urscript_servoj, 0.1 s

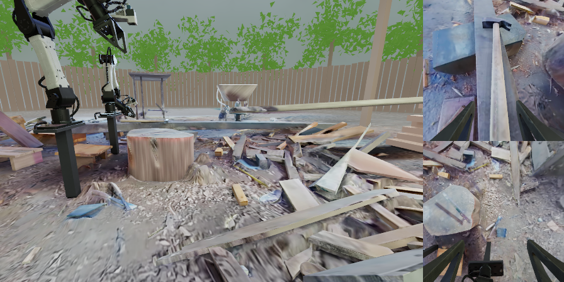R joints -14 77 99 -83 -5 -12, 278 -323 589, 48 -2 -88, -2 -100 2, 94. L joints 99 105 32 -19 48 92, 91 499 253, 74 9 -67, 13 -99 0, 61. Camera 523 -1158 404, 12 97 -22, 99 -12 0
servoj([-0.2366, 1.3487, 1.7214, -1.4532, -0.0889, -0.2036]) # right
rq_move(0) # right
servoj([1.7241, 1.8295, 0.5593, -0.3311, 0.8405, 1.6124]) # left
rq_move(89) # left

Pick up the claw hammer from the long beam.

servoj([1.7123, 1.9159, 0.5197, -0.1944, 0.8315, 1.5847]) # left
rq_move(87) # left
